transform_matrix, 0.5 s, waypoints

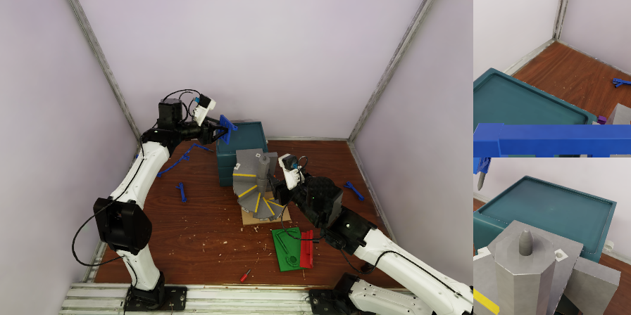R 297 -87 319, 87 44 -24, 47 -87 12, 56. L 466 99 352, 45 -85 -27, -84 -51 18, 50. Camera -110 35 874, 64 1 -77, 2 -100 0
right matrix: 0.157 0.471 0.868 0.297 0.213 -0.874 0.436 -0.087 0.964 0.117 -0.237 0.319; gripper: 0.056
left matrix: 0.288 -0.843 0.455 0.466 -0.148 -0.508 -0.848 0.099 0.946 0.177 -0.271 0.352; gripper: 0.050

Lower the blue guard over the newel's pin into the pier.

right matrix: 0.156 0.471 0.868 0.297 0.213 -0.875 0.436 -0.087 0.965 0.116 -0.237 0.319
left matrix: 0.030 -0.969 0.246 0.427 -0.039 -0.247 -0.968 0.023 0.999 0.020 -0.045 0.389; gripper: 0.008
